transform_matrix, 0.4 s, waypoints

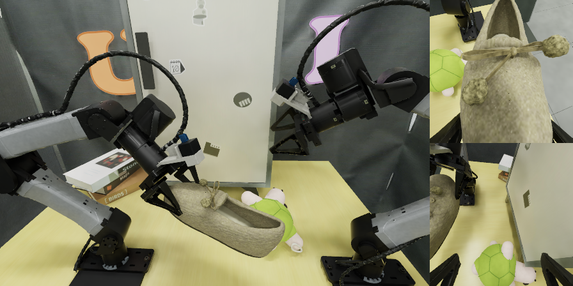R 83 -95 349, 23 82 -53, 97 -15 19, 92. L -31 101 257, -27 -67 -69, -94 34 3, 82. Camera -409 5 555, 91 8 -41, 8 -100 -3
right matrix: -0.074 0.970 0.233 0.083 0.558 -0.153 0.816 -0.095 0.827 0.190 -0.530 0.349; gripper: 0.092
left matrix: -0.213 -0.940 -0.266 -0.031 -0.656 0.339 -0.674 0.101 0.724 0.031 -0.689 0.257; gripper: 0.082

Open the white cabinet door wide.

right matrix: -0.114 0.778 0.618 0.129 0.279 -0.572 0.772 0.046 0.954 0.260 -0.152 0.418; gripper: 0.093
left matrix: -0.353 -0.709 -0.610 -0.138 -0.561 0.682 -0.469 0.174 0.749 0.177 -0.638 0.246; gripper: 0.040
